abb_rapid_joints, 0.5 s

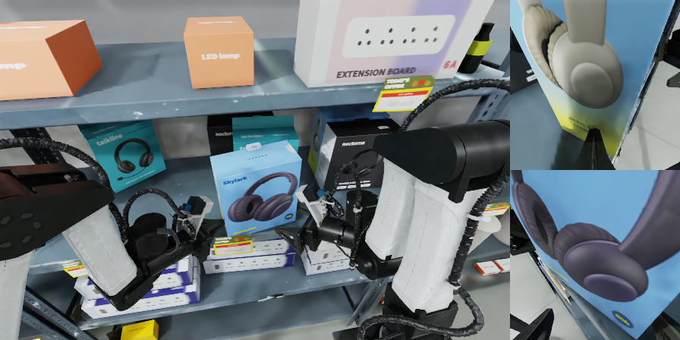R joints 3 108 5 79 -42 -14, 286 -186 57, 66 70 -29, 72 -69 -3, 94. L joints -42 124 29 82 13 2, 302 -12 52, 56 -80 -21, -82 -58 1, 0. Camera -81 -36 547, 75 -13 -65, -17 -99 0
T_ROB_R: MoveAbsJ [2.6,107.6,5.5,79.2,-41.9,-13.6], vmax, fine, tool0;
T_ROB_R: g_MoveTo 93.5;
T_ROB_L: MoveAbsJ [-42.0,123.6,29.4,81.6,12.7,2.5], vmax, fine, tool0;
T_ROB_L: g_MoveTo 0.0;

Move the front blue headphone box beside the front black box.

T_ROB_R: MoveAbsJ [-25.9,102.9,7.2,55.3,-71.5,-38.2], vmax, fine, tool0;
T_ROB_R: g_MoveTo 93.7;
T_ROB_L: MoveAbsJ [-53.1,128.6,47.4,69.6,0.9,0.6], vmax, fine, tool0;
